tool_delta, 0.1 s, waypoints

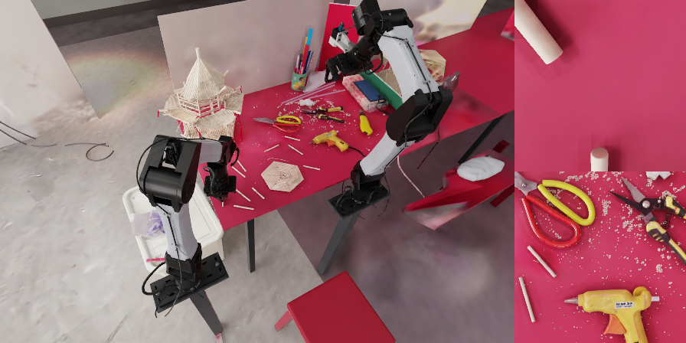R 266 520 815, -24 87 44, 89 1 46, 95. L -122 823 538, 0 100 -2, 100 0 0, 4. Camera 836, 0 78 62, 100 0 0

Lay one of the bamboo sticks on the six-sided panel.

R500500500 L500500489501500499496
